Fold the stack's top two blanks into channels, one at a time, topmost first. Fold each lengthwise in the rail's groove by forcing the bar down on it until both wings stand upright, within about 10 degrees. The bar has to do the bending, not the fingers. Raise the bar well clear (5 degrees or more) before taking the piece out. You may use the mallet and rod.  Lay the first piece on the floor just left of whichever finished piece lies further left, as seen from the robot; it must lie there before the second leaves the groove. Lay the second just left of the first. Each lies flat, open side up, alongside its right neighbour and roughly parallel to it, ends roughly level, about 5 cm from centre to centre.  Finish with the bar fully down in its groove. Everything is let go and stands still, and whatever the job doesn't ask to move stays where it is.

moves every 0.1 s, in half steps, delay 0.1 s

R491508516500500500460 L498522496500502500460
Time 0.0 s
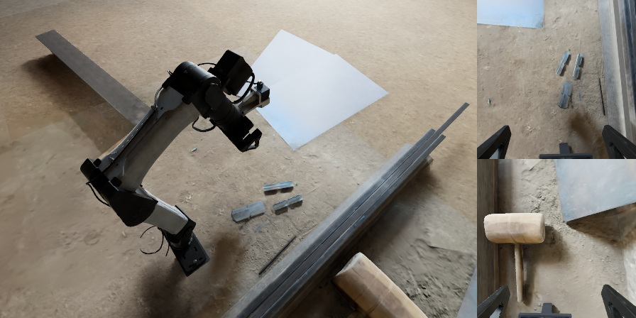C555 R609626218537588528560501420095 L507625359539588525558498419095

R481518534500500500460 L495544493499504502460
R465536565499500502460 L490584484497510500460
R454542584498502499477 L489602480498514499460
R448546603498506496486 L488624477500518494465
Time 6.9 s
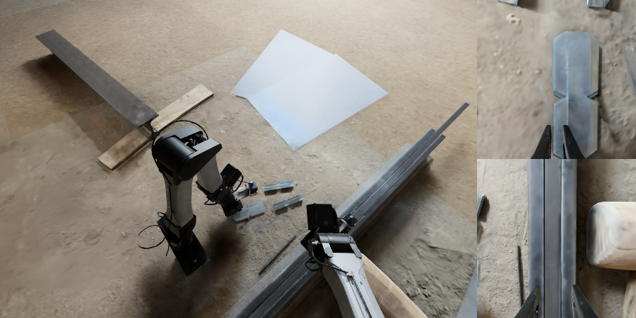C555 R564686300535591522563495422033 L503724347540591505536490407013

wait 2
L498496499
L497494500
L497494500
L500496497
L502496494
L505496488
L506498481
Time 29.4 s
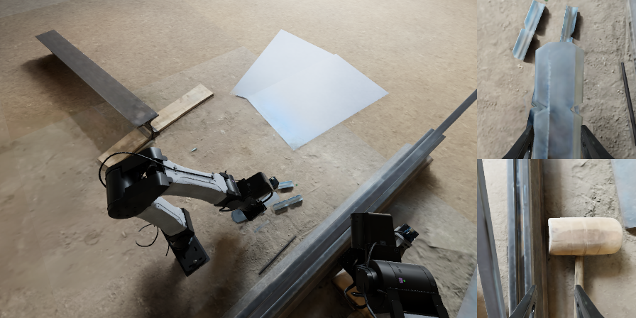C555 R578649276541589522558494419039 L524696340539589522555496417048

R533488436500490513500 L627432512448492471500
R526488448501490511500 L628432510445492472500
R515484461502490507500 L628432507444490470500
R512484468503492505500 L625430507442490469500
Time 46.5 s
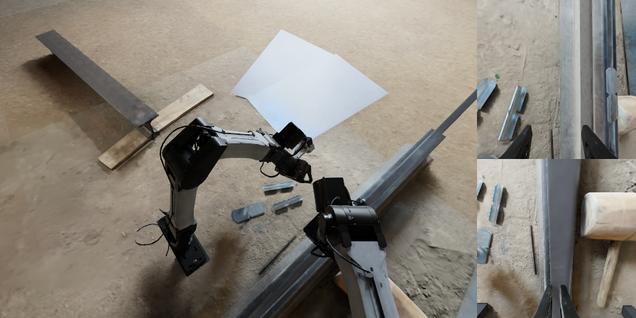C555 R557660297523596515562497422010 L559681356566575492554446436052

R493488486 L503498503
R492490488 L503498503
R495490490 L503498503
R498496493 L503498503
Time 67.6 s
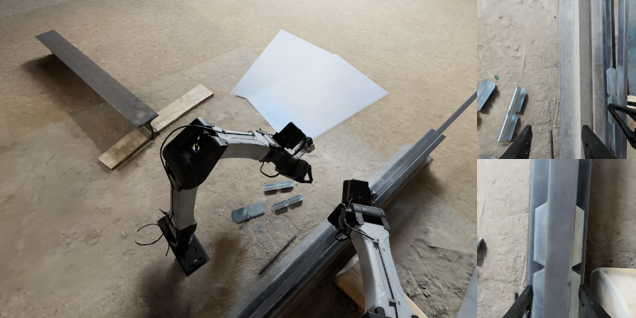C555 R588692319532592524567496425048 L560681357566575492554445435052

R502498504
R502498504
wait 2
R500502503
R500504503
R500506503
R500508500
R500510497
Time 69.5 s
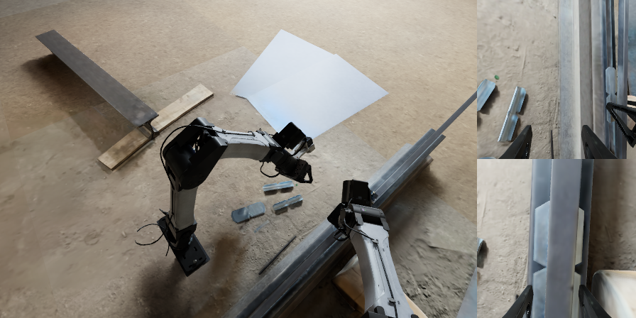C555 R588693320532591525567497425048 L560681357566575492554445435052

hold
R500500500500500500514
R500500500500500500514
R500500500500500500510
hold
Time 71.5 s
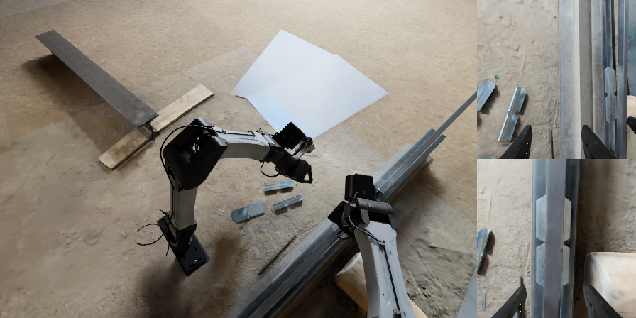C555 R580681314527594519565497424061 L560681357566575492554445436052

R388494412473506532500
R410504423475508529500
R427508432478508523500
R441506446483506520500
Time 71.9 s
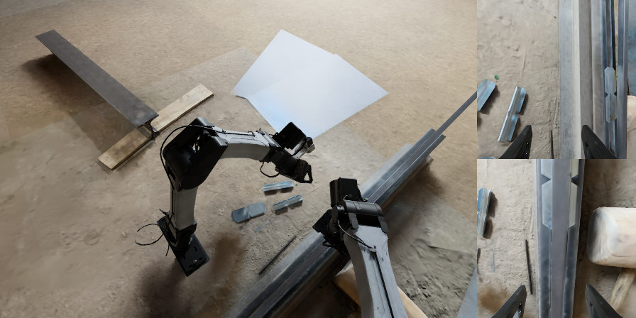C555 R566679303515598509564497423061 L560681357566575492554445436052

R450502457487504515500
R462498470490504512500
R471498475492502509500
R477500480492502506500
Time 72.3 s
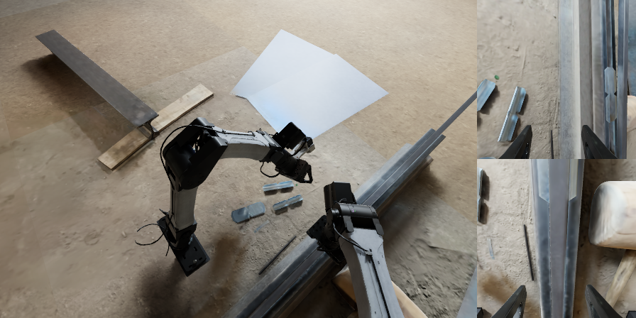C555 R562679300511599506562498422061 L560681357566575492554445436052

R482500484493500505500
R483500486493500505500
R485500487495500506500
R485498487495500506500
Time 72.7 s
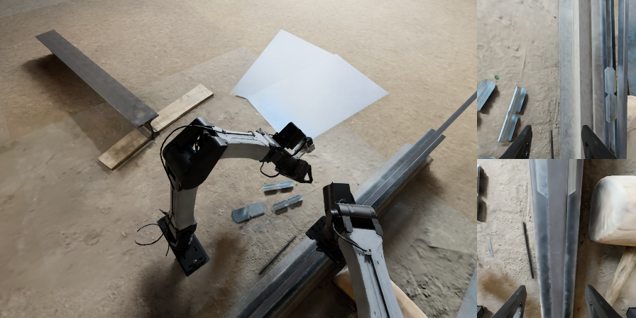C555 R561679299510599505562498422061 L560681357566575492554445436052

R488498490
R491498492
R495498496
hold
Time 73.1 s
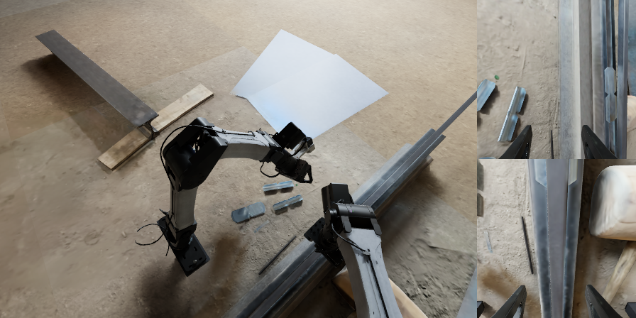C555 R559679298508600502562497422061 L560681357566575492554445436052

hold
hold
hold
R502498501501500498460
R502500501501500498460
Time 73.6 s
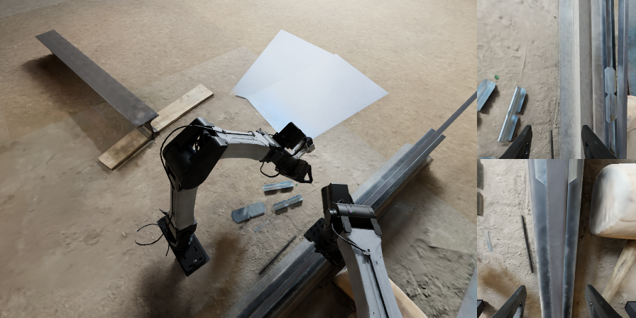C555 R559679298507600503562497422044 L560681357566575492554445436052

R502500501501500498466
R502502501501500498488
R502504501498500499494
R502504501
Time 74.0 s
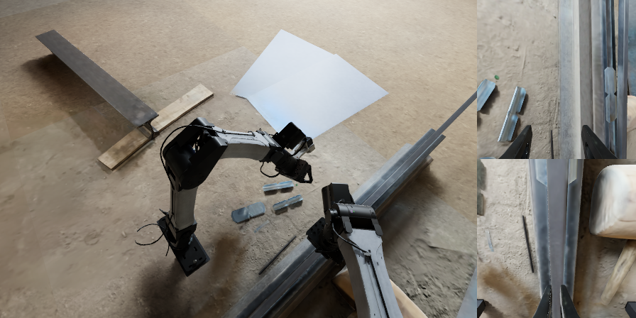C555 R559678298508600503562498422010 L560681357566575492554445436052

R502504501
R502504501
R502504501
R502504501
R502518501
R501534498
R501542498
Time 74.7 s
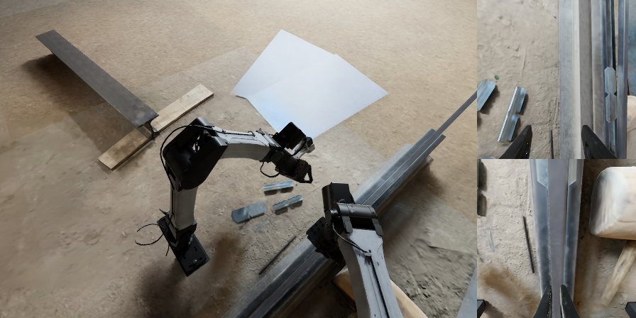C555 R559678298508600503562498422010 L560681357566575492554445436052

R500544497
R502530501
R500524503
R500520500
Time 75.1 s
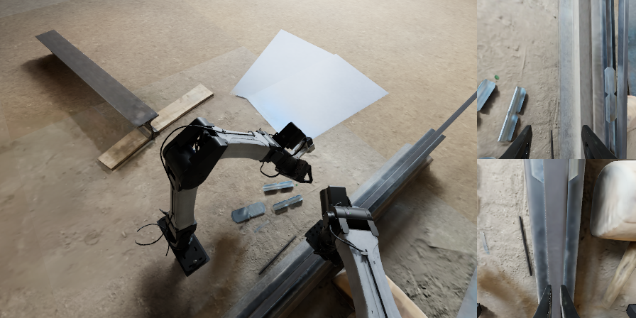C555 R559682298508600503562497422010 L560681357566575492554445436052

R500516500
R500516497
R500512497
R500512497
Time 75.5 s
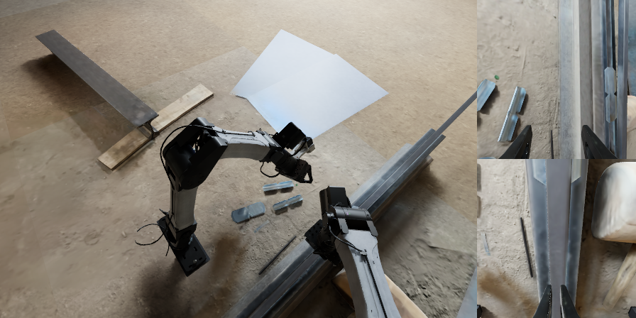C555 R560683298508600503562498422010 L560681357566575492554445436052

R500512497
R500508497
R500506497
R500504500
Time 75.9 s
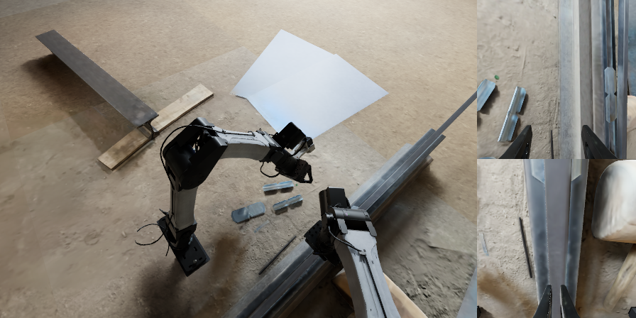C555 R559684298508600503562497422010 L560681357566575492554445436052

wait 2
R500506500501500498500
R498510499
R500514497
R502508501
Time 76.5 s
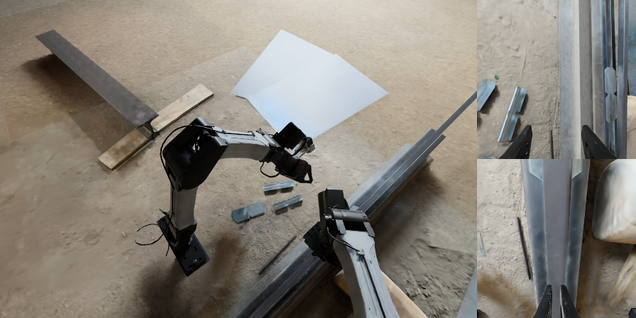C555 R559687297508600502562496422010 L560681357566575492554445436052

R502506504
R503506505503500503500
R503512503
R503520500499500504500
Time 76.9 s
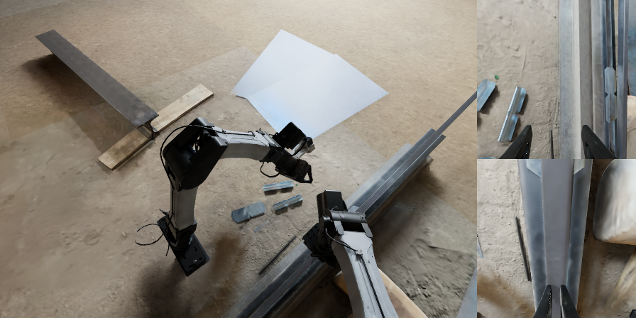C555 R559688297509600502562496422010 L560681357566575492554445436052

R503536500496500507500
R503552497495502509500
R501582490495500509500
R496610480495500509500
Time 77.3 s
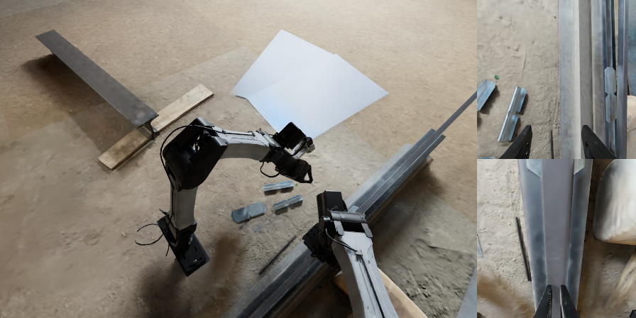C555 R559688297509600503562497422010 L560681357566575492554445436052

R495636472493500508500
R493656462488500508500
R494650461485500508500
R493656459479500509500
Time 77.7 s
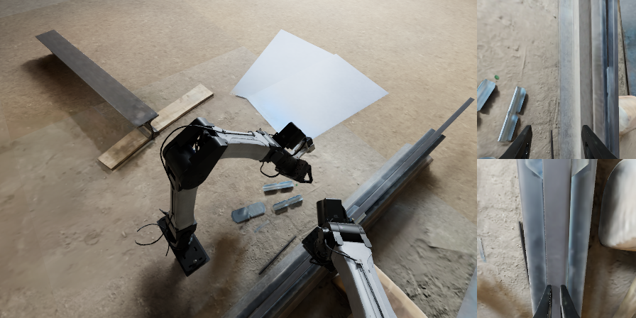C555 R559691297510599512562504422010 L560681357566575492554445436052

R492664457475500510500
R492668454472500511500
R492676451472500511500
R492686448470500511500
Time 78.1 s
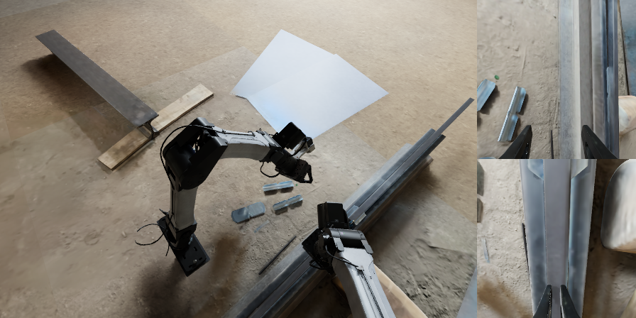C555 R559691297510598515562506422010 L560681357566575492554445436052

R492688448470500511500
R493690447467500511500
R493688447467500511500
R493688447467500511500
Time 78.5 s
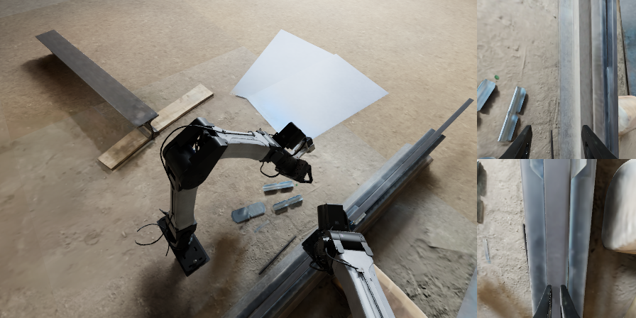C555 R559691297510598516562507422010 L560681357566575492554445436052

R493688447467500511500
R493686447467500511500
R493682447467500511500
R492674448467500511500
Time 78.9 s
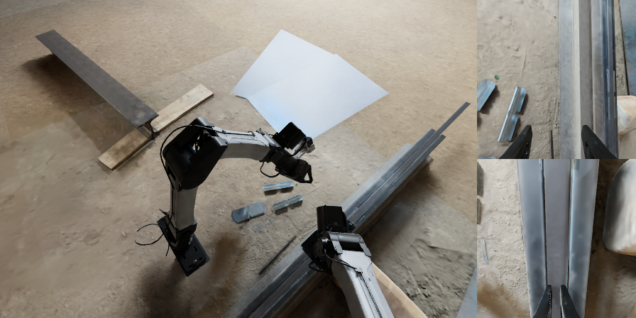C555 R559693297510598516562507422010 L560681357566575492554445436052

R492672448467500511500
R492672448467500511500
R500500500500500500500
hold
R500514494
R504514493
R502512491
R502510491
R502510491
R504502493489500504500
R504494493482500506500
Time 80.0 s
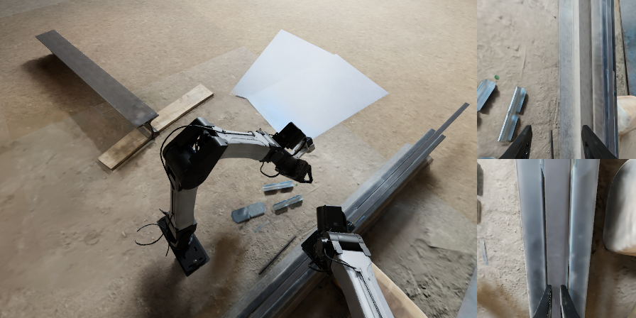C555 R559693297510598516562506422010 L560681357566575492554445436052

R505478497472500511500
R507466498465500513500
R508470494479500500500
R510482479493500486500
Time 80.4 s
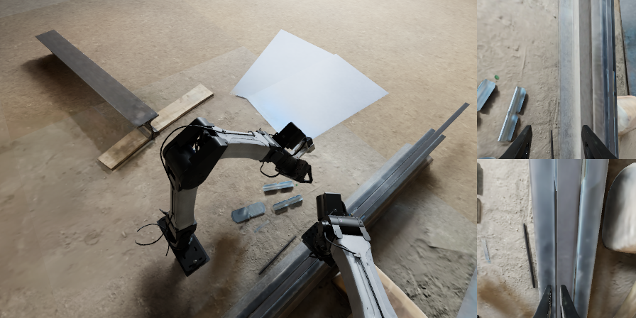C555 R559688302508599509562501422010 L560681357566575492554445436052

R516494469502500476500
R523484485517500467500
R520462517530498468500
R521456531535500469500
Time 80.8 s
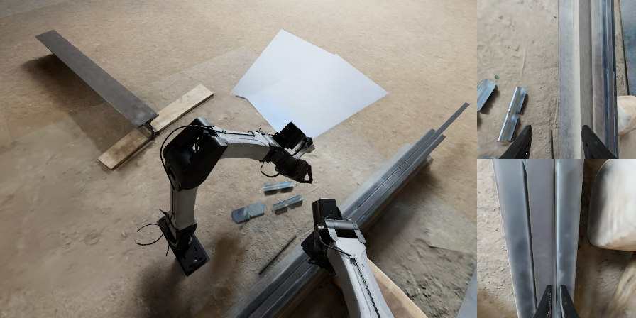C555 R561692295520598505563491423010 L560681357566575492554445436052

R522460532531500474500
R522468527527502478500
R519470521520502483500
R514468520519502487500
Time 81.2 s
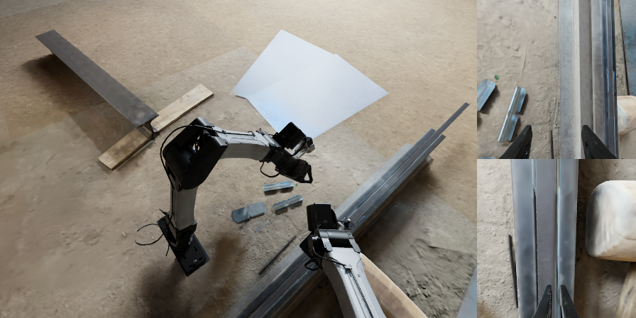C555 R563692297530594513563491423010 L560681357566575492554445436052

R511466518516502490500
R508468512514502493500
R505470510511502496500
R505470510510500498500
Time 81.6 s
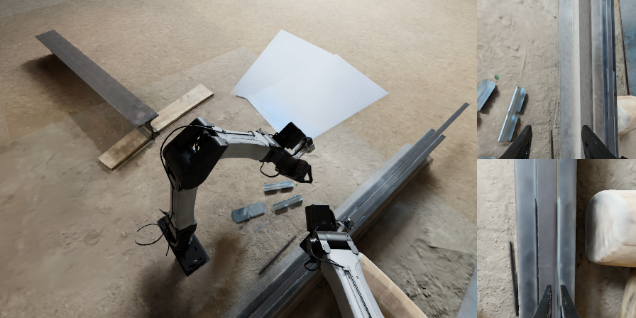C555 R564691298533593516562492422010 L560681357566575492554445436052

R503474508510500498500
R502484504506500500500
R502496501
R501504498
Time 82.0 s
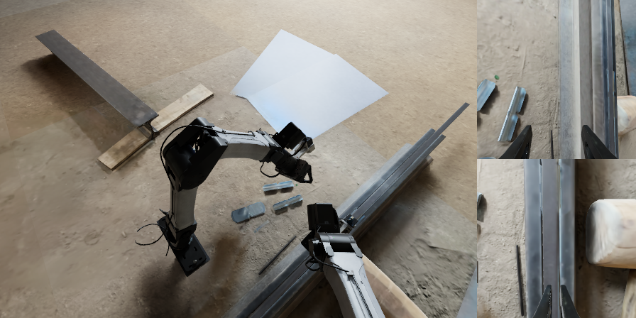C555 R565687299534592521562495422010 L560681357566575492554445436052

R500506497
R500506497
R500506497
R500506497
R500506497
R501506498
R501506498
R501506498
R501506498
R501506498
R498504499
R498504499
R498504499
R498504499
R498504499
R498504499
R500504500
R500518500500500500522
R498532499500500500522
R500540500500500500512
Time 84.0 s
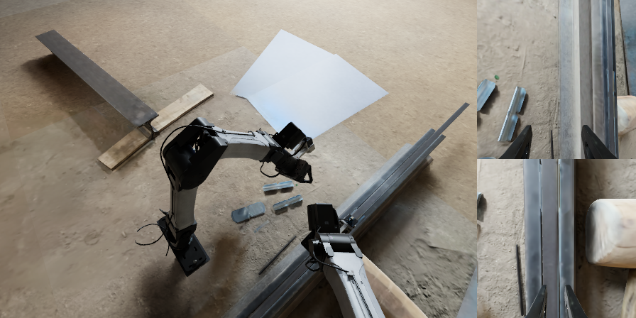C555 R564688298534592520562494422031 L560681357566575492554445436052

R500538503
R502524510
R501514511
R501512511
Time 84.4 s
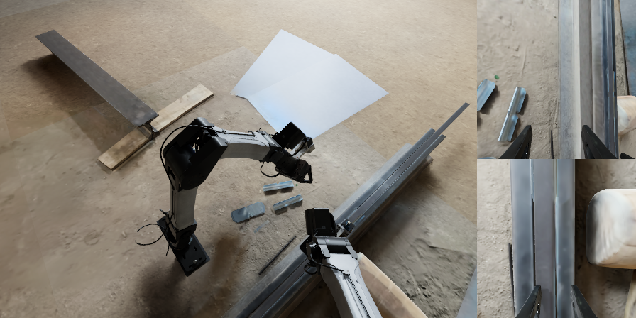C555 R564693298534592519562493422031 L560681357566575492554445436052

R499516507
R500524503
R498534499
R498542493
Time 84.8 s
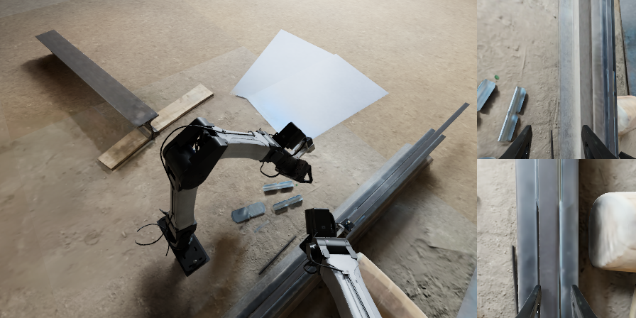C555 R565693299534592521562495422031 L560681357566575492554445436052

R498552490
R499556489
R498560487494500500500
R498560487492500501500
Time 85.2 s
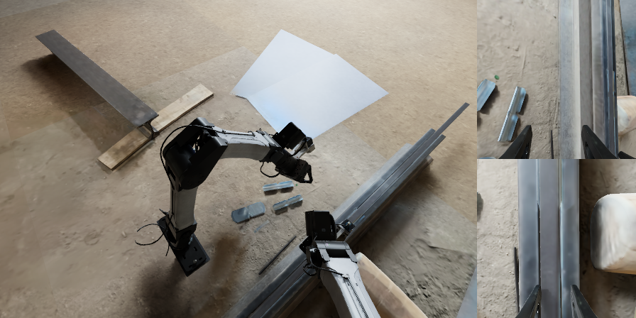C555 R565693299535591524562497422031 L560681357566575492554445436052

R498558487490500502500
R498558487490500502500
R495558488490500502500
R495558488490500502500
R495558488490500502500
R498558487490500502500
R498558487490500502500
R498558487490500502495
R498558487490500502495
